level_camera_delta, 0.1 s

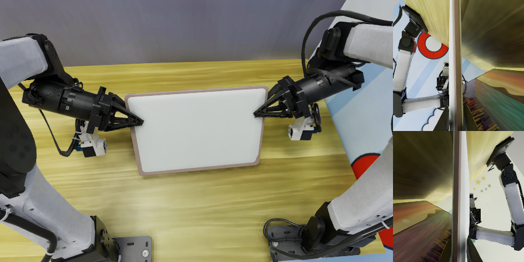R 154 443 273, -87 43 -23, -5 -55 -84, 14. L -115 441 244, 90 43 -6, -21 54 81, 14. Camera 590, 3 90 44, 100 -3 0

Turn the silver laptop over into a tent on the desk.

R498509499499501503486 L500509499500498498486
